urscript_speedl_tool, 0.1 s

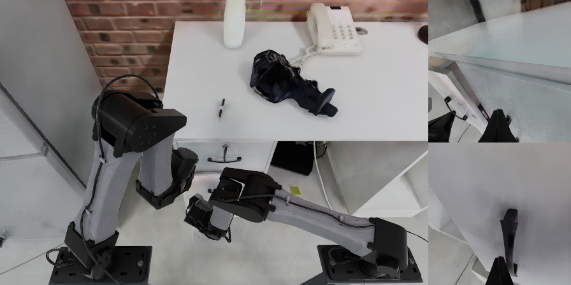R 48 907 422, 23 45 86, 11 -89 44, 0. L -76 707 444, 15 62 77, 21 -78 58, 0. Camera 1002, 1 80 60, 100 -1 0

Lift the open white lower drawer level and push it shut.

speedl(in_tool([-0.009, -0.036, 0.003, 0.07, 0.01, -0.02]), a=5) # right
rq_move(255) # right
speedl(in_tool([0.000, 0.000, 0.000, 0.00, 0.00, 0.00]), a=5) # left
rq_move(255) # left
